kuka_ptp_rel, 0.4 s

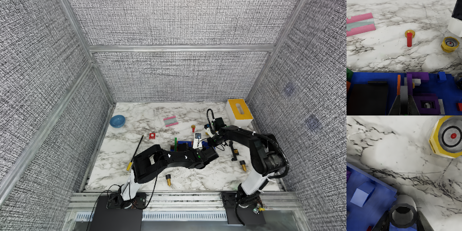R joints 15 100 57 -31 -6 -12, 333 -197 30, 23 16 -96, 47 -88 -4, 32. L joints -69 119 79 -21 -51 -53, 289 -76 89, 83 0 -55, -2 -100 -4, 8. Camera -138 52 897, 64 0 -77, 0 -100 -1

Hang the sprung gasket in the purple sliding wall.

R: GRIP(0.0)
L: PTP_REL {A1 -0.31, A2 0.39, A3 0.41, A4 -0.31, A5 -0.14, A6 -0.43}
L: GRIP(0.0)
